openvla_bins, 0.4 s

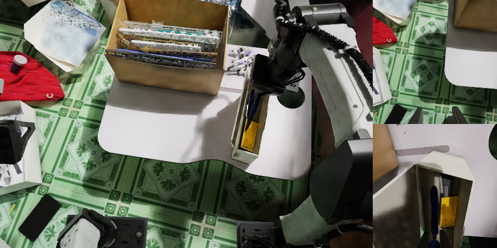R 181 -83 638, -13 30 94, 96 27 5, 10. L -314 6 500, 11 -30 95, 99 4 -10, 29. Camera 729, -2 -32 -95

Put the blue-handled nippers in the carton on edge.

128 136 147 127 128 126 1 128 128 128 128 128 128 82
